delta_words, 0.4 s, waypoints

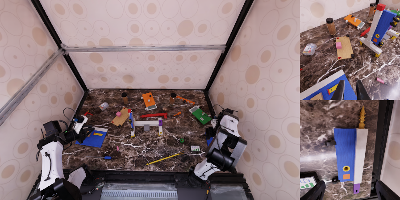R 412 807 346, 11 99 -1, 99 -11 -12, 80. L -358 686 360, 56 49 67, 77 0 -64, 21. Camera 885, -1 77 64, 100 1 0

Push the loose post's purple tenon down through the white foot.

R right 6 down 57 near 3 tipaway 0 open 1 L left 1 tipaway 0
